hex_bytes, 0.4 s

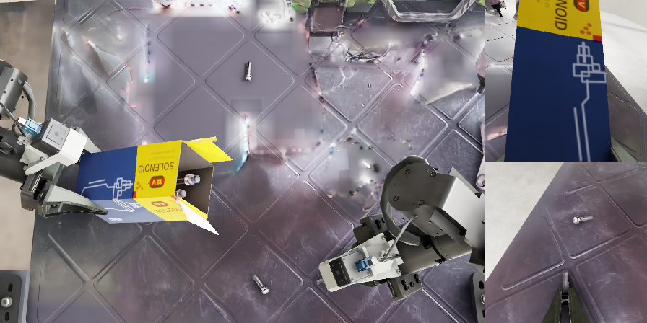R 117 697 31, -71 65 -27, -34 2 94, 8. L -178 654 136, 91 30 -29, -23 -23 -95, 56. Camera 710, -1 97 25, 100 1 0

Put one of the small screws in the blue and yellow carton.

9087FA7147FF806803FFF8008008008008008006F1
